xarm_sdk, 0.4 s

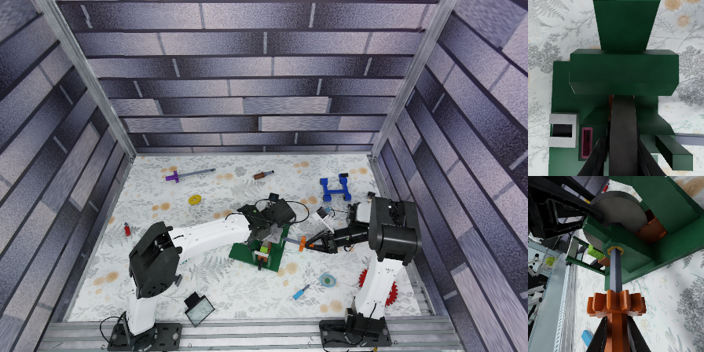R 254 -201 72, -6 93 -35, 65 -24 -73, 19. L 296 -57 108, 46 -11 -88, -29 -96 -3, 28. Camera -115 -36 903, 63 -1 -78, -2 -100 0
right.set_servo_cartesian([253.6, -200.8, 72.2, -116.0, -36.1, 19.6])
right.set_gripper_position(170)
left.set_servo_cartesian([295.7, -57.3, 108.1, -178.1, -28.2, -17.7])
left.set_gripper_position(255)

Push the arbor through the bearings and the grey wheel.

right.set_servo_cartesian([259.6, -198.7, 70.5, -119.9, -41.9, 22.0])
right.set_gripper_position(0)
left.set_gripper_position(250)
